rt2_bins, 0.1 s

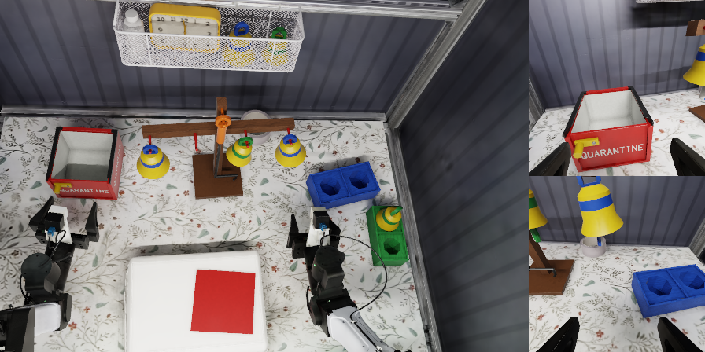R 379 -257 152, 96 2 -28, 3 -100 2, 73. L 415 289 159, 99 -13 0, -13 -99 -7, 92. Camera 2 -2 1205, 42 -13 -90, -6 -99 12

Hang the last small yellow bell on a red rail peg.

0 126 117 125 128 128 126 53 128 128 128 128 128 128 0
